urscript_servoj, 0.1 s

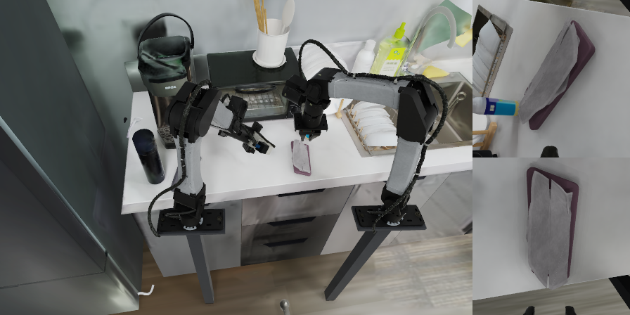R joints 49 101 85 -70 6 52, 236 -69 138, 12 -3 -99, -5 -100 2, 22. L joints -25 101 45 -1 54 111, 261 39 76, -5 -87 -50, -49 45 -75, 0. Camera -481 180 902, 64 -1 -77, -2 -100 0
servoj([0.8535, 1.7711, 1.4759, -1.2218, 0.1119, 0.9005]) # right
rq_move(194) # right
servoj([-0.4386, 1.7662, 0.7830, -0.0144, 0.9371, 1.9293]) # left
rq_move(255) # left

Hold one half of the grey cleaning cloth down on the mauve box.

servoj([0.8516, 1.7483, 1.4892, -1.2246, 0.1100, 0.9005]) # right
rq_move(191) # right
